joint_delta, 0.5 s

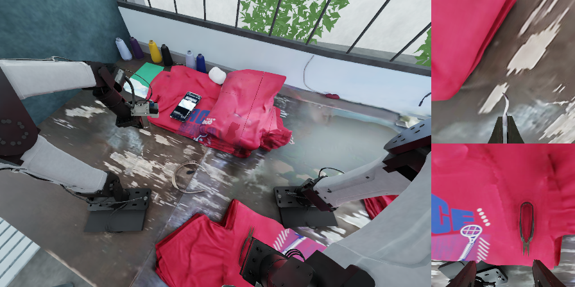R joints 126 90 76 -78 -4 -25, -163 -114 146, -3 -8 -100, 48 87 -8, 57. L joints 0 92 59 -56 10 80, 274 293 68, 2 -16 -99, -99 -17 1, 6. Camera -85 0 563, 49 -2 -87, -2 -100 1

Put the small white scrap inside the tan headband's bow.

R500500500500500500501 L379385431477497371496
